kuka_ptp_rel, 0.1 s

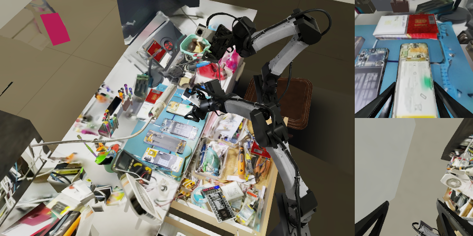R joints -1 68 34 66 -48 105, 316 -189 389, 57 73 37, 37 17 -91, 90. L joints -60 146 112 -16 -28 -29, 383 -183 16, 71 -25 -66, -34 -94 -1, 69. Camera 428 667 1140, 1 -59 -81, -100 -1 0

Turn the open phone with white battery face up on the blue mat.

R: GRIP(91.8)
L: PTP_REL {A1 -0.01, A2 -0.21, A3 0.28, A4 -0.09, A5 -0.16, A6 0.04}
L: GRIP(58.2)
